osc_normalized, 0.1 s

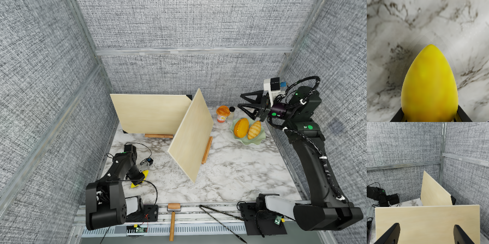R 290 -158 489, 40 91 0, 91 -40 -3, 62. L 165 332 30, -2 -1 -100, -71 -70 2, 45. Camera -138 72 883, 64 0 -77, -2 -100 -1

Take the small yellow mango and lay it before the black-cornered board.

[0.000, 0.000, 0.000, 0.000, 0.000, 0.000, -0.31, -0.002, 0.000, 0.000, 0.000, 0.000, 0.000, -0.49]
